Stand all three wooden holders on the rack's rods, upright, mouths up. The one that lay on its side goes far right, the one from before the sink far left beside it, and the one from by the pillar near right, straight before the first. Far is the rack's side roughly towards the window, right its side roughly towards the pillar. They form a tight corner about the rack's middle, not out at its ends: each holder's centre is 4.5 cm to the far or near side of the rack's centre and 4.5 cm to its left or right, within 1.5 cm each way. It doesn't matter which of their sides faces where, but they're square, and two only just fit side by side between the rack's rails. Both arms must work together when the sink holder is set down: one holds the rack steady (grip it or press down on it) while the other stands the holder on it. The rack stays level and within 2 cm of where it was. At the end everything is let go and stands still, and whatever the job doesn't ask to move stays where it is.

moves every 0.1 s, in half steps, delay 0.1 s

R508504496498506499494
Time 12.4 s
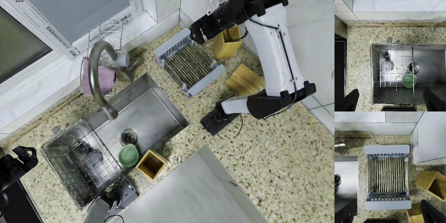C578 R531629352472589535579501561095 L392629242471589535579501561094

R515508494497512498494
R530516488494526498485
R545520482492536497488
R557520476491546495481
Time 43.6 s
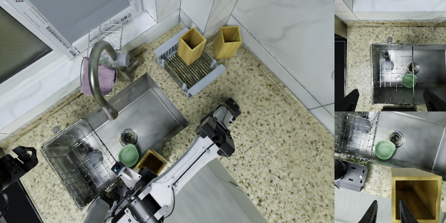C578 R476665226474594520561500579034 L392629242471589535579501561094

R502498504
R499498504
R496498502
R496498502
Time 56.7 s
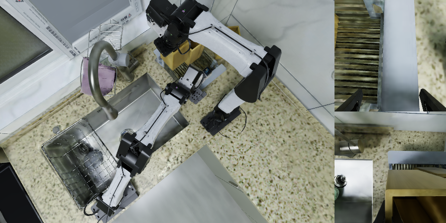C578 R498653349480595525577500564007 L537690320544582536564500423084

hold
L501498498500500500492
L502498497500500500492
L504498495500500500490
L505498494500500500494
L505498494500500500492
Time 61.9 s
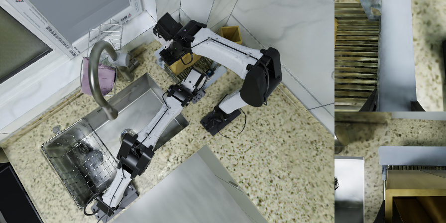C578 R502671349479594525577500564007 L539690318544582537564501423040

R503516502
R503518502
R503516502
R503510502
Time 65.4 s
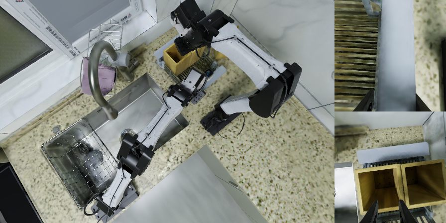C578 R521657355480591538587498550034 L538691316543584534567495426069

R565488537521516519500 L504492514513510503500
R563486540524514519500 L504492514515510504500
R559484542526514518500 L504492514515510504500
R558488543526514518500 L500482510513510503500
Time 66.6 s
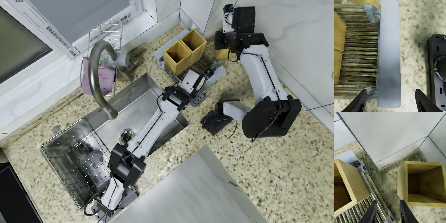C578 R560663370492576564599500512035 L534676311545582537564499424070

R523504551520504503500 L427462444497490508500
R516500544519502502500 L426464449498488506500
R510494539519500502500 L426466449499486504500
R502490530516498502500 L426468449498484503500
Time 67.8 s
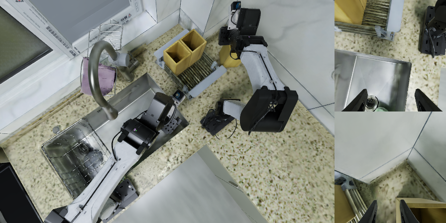C578 R565664378495569572600500507035 L503660282535584541576500435070

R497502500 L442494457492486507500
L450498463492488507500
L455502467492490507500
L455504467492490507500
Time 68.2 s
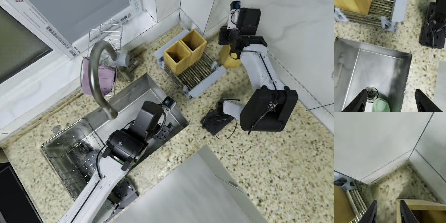C578 R565664378494569572600500508035 L497657277533585541578500438070

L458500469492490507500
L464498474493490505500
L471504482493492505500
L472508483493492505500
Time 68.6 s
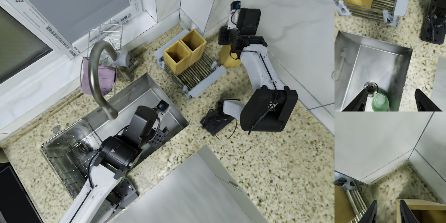C578 R565664378494569572600500508035 L493656273532585541580499439070

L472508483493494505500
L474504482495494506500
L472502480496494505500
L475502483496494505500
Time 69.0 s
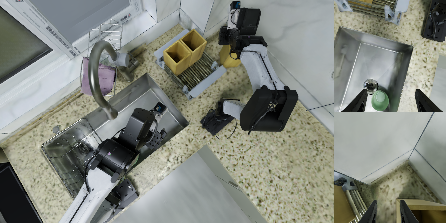C578 R565664378494569572600500508035 L491655271531586541580499440070

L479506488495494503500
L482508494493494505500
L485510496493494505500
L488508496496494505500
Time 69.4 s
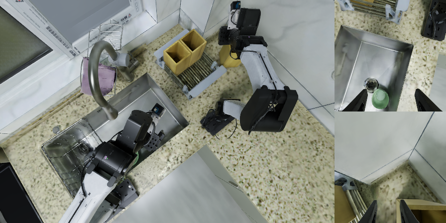C578 R565664378494569572600500508035 L490655270530586541581499441070

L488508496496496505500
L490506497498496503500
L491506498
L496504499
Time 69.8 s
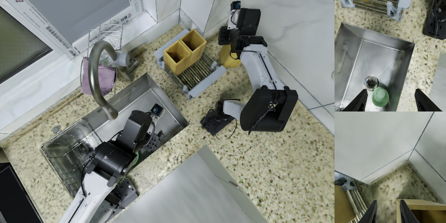C578 R565664378494569572600500508035 L488655270529587540582500442070

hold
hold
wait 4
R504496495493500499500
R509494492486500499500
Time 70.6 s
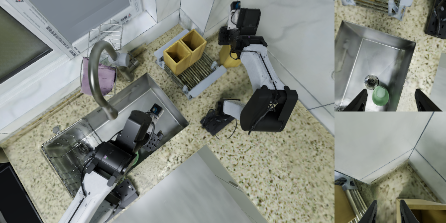C578 R565664378494570572600500508035 L488656270528587540582500443070

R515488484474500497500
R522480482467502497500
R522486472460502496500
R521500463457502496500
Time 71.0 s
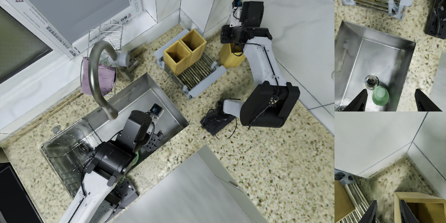C578 R567663376496578563600500507035 L488656270528587540582500443070

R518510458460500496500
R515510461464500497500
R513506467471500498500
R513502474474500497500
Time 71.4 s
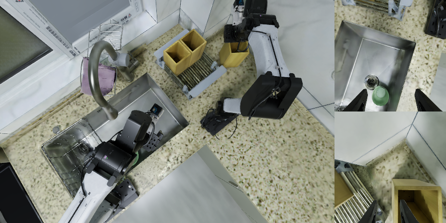C578 R570664371497589546600501506035 L488656270528587540582500443070

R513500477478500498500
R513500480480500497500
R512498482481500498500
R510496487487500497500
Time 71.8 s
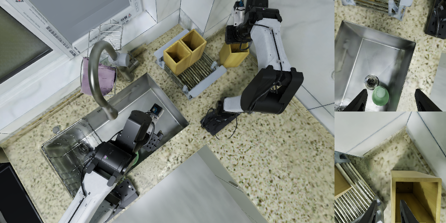C578 R571666368497593536600501506035 L488656270528587540582500443070

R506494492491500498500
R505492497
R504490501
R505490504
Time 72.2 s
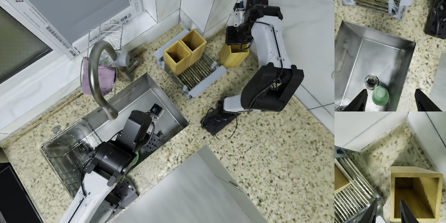C578 R571666367497595533600501506035 L488656270528587540582500443070

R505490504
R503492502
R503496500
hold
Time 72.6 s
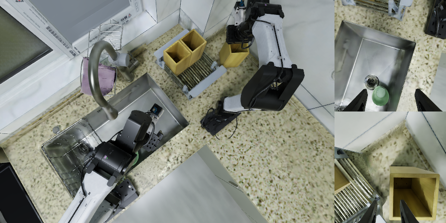C578 R572665368498594533600500506035 L488656270528587540582500443070

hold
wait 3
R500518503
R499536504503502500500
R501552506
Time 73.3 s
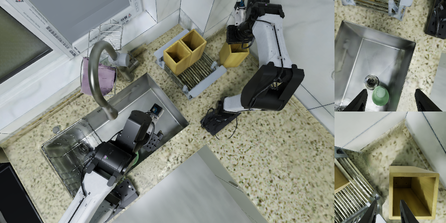C578 R572666368498594533600500506035 L488656270528587540582500443070

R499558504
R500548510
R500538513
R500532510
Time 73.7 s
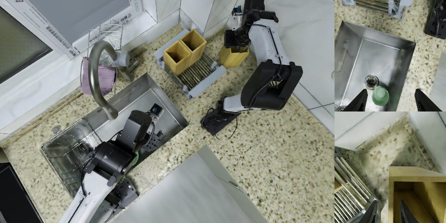C578 R572673368498595532600500506035 L488656270528587540582500443070

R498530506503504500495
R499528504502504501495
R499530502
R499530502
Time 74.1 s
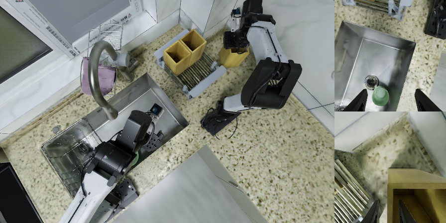C578 R572676369499594533600499506030 L488656270528587540582500443070

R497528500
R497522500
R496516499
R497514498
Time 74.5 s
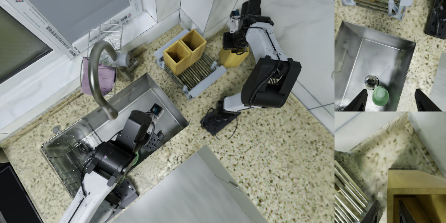C578 R572677369499594533600499506030 L488656270528587540582500443070

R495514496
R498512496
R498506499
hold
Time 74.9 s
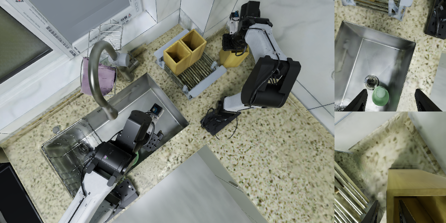C578 R572679369499594533600500504030 L488656270528587540582500443070

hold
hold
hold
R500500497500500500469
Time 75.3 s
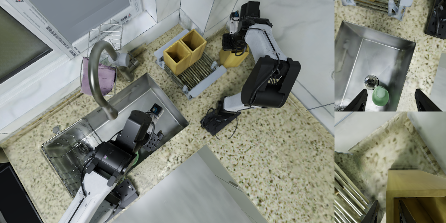C578 R572679369499594533600500504030 L488656270528587540582500443070

R500500497500500500469
R498500499500500500488
R498500499500500500493
R498500499500500500493
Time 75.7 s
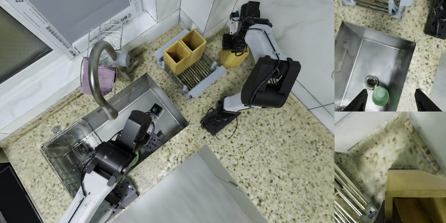C578 R573679369499594533600500504007 L488656270528587540582500443070

R501500498500500500493
R500480497
R498460499
R495422496500494497493
R495384496501488496493
R485358496504474488493
R474356485504460485493
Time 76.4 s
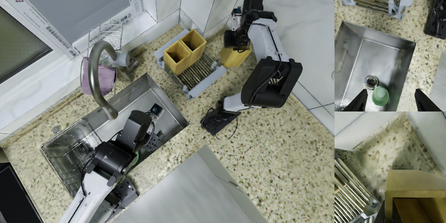C578 R572671368499595531600500505007 L488656270528587540582500443070

R454376456500450484493
R444396435495446483493
R437426425494450488493
R437444425496456492493
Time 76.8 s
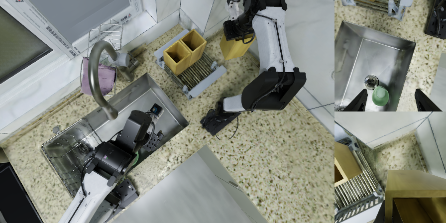C578 R564654365496595531596495527007 L488656270528587540582500443070

R439458429498462496493
R459466452501474496493
R455476460503478500493
R447484461503478502493
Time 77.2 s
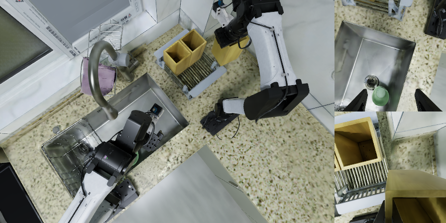C578 R553650354492596526589495545007 L488656270528587540582500443070

R436488455503476505493
R451490462503482505493
R458494469503488505493
R462496477504490508493
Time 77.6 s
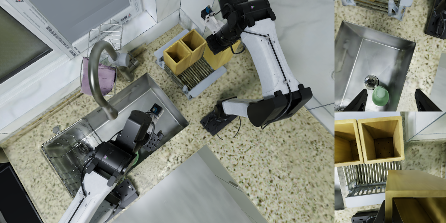C578 R545650348488596525583496556007 L488656270528587540582500443070

R461498479504490508493
R464494487507492508493
R468490492508492509493
R474488497509494507493
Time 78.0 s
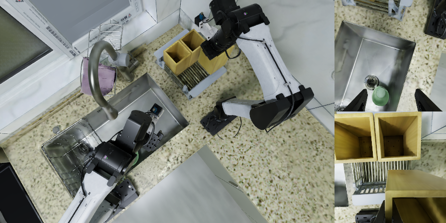C578 R539653344485596522580498560007 L488656270528587540582500443070

R477486500509496507493
R477486500508496506493
R476488499508494506493
R477488497507494508493
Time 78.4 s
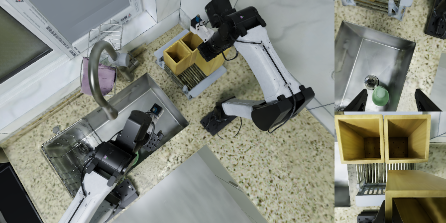C578 R537653343484596522578499562007 L488656270528587540582500443070

R480488499507496508493
R484486500508498506493
R488484503509498507493
R491484505508498506493
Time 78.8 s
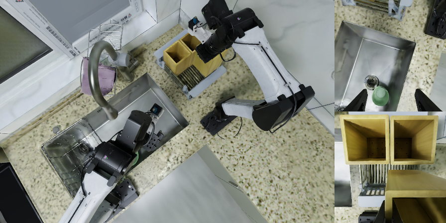C578 R535654342483596521578500563007 L488656270528587540582500443070

R492482507508498506493
R492482507508498506493
R492482507508498506493
R492484507508498506493
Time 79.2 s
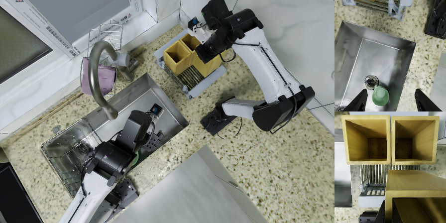C578 R535654342482596522578500563007 L488656270528587540582500443070

R495486506508498503493
R496488505
R496492505
R498492503
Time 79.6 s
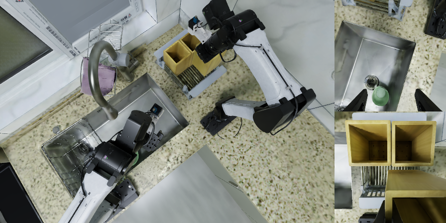C578 R534653342481595524578500563007 L488656270528587540582500443070

R498494503
R500496503
hold
hold
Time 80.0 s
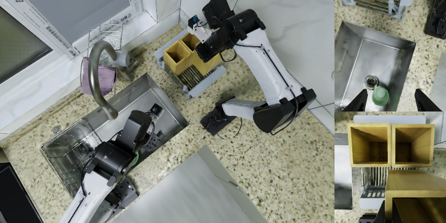C578 R534652343480595525577500563007 L488656270528587540582500443070

hold
R500514503499500502493
R502530504500498503493
R502552504
R502574501
R500578500
R498570506
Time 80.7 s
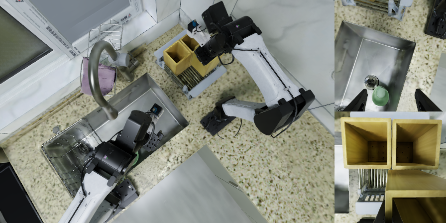C578 R534660343480595524577500564007 L488656270528587540582500443070

R497552508
R497544508
R499540504
R500538500
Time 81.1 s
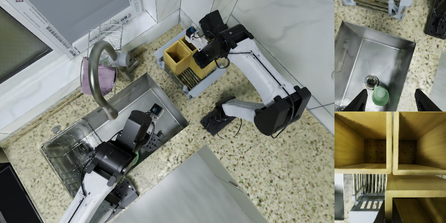C578 R534666344479594526577500564007 L488656270528587540582500443070

R501536498
R501528498
R502528497
R504530495
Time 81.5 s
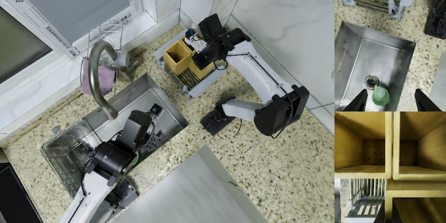C578 R533669344479594526577499564007 L488656270528587540582500443070

R504534495
R505532494
R504526495
R505522494
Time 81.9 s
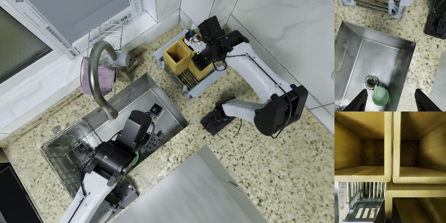C578 R533671344479594526577499564007 L488656270528587540582500443070

R505518494
R503518492
R503518492
R503518492
R503514492
